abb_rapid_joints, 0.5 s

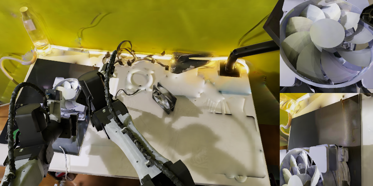R joints 56 139 117 -14 -1 52, 366 333 108, 43 67 -60, 26 -73 -63, 35. L joints 35 60 22 -2 12 10, 265 366 90, 73 26 -63, 34 -94 0, 79. Camera 71 11 754, 48 21 -85, 41 -91 0
T_ROB_R: MoveAbsJ [56.1,139.4,116.6,-14.3,-0.9,51.7], vmax, fine, tool0;
T_ROB_R: g_MoveTo 34.9;
T_ROB_L: MoveAbsJ [35.5,60.2,21.7,-1.8,12.2,10.4], vmax, fine, tool0;
T_ROB_L: g_MoveTo 79.3;

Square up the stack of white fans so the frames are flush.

T_ROB_R: MoveAbsJ [56.2,139.6,117.8,-15.2,-0.6,51.7], vmax, fine, tool0;
T_ROB_R: g_MoveTo 34.4;
T_ROB_L: MoveAbsJ [34.9,61.8,22.9,-0.3,11.7,10.0], vmax, fine, tool0;
T_ROB_L: g_MoveTo 79.9;
